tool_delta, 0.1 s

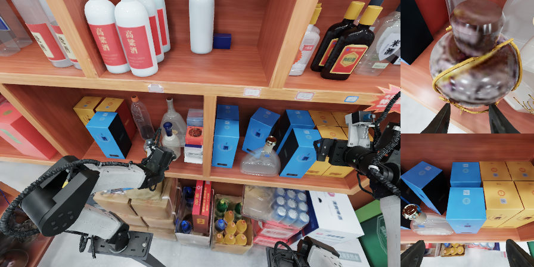R 408 418 338, 10 54 84, 99 -1 -11, 94. L -210 663 456, -28 57 77, 95 3 33, 46. Camera 734, 0 73 68, 100 0 0

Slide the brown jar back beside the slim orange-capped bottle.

R500500500 L525503526495510501499
